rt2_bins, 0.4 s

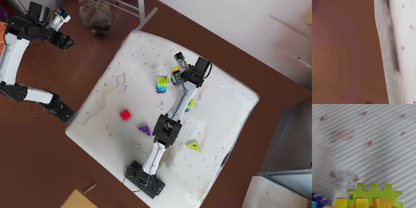R 512 -135 168, 27 63 -73, 91 -42 -3, 51. L 274 352 315, 48 0 -88, 0 -100 0, 94. Camera 30 -353 1234, 25 18 -95, 60 -80 0

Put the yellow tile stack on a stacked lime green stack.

0 130 133 120 129 129 129 168 128 128 128 128 128 128 0
